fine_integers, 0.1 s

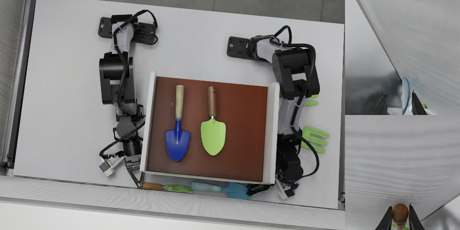R 517 -94 61, 93 36 -1, 3 -12 -99, 21. L 478 269 31, 75 -40 -53, 53 -13 84, 31. Camera 484 9 1367, -15 -2 -99, -16 99 0
51666,-9356,6064,-14433,8615,-10245,2142,47843,26862,3100,17920,12463,5473,3068

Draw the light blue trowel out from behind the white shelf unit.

51658,-9357,6054,-14435,8629,-10233,0,47919,26827,3382,17955,12393,5435,1836
